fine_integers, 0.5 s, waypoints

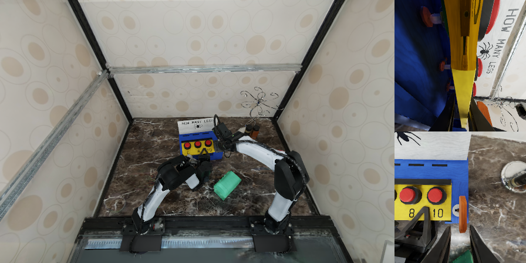R 380 -89 143, 51 6 -86, 15 -99 2, 31. L 393 2 76, 100 -5 -8, 8 -3 100, 20. Camera -135 40 883, 65 1 -76, 0 -100 -1
38034,-8918,14308,-29947,-2282,-8341,3093,39345,151,7554,13124,12141,11542,1974

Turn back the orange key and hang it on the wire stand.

40660,-8411,14148,-29252,-1851,-10175,3066,39750,390,6474,13490,12138,11048,1957
